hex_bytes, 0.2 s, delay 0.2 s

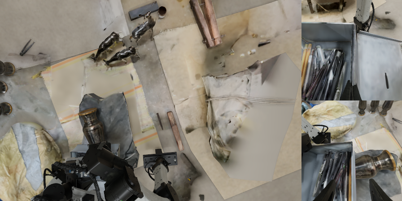R -202 588 -244, -70 72 -4, 1 6 100, 55. L -207 614 -363, 65 76 -3, -4 -1 -100, 2. Camera 849, 4 100 -8, 100 -4 0

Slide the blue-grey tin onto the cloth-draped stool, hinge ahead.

7DF80482A7E67F97F96C8800800800800800800FFF
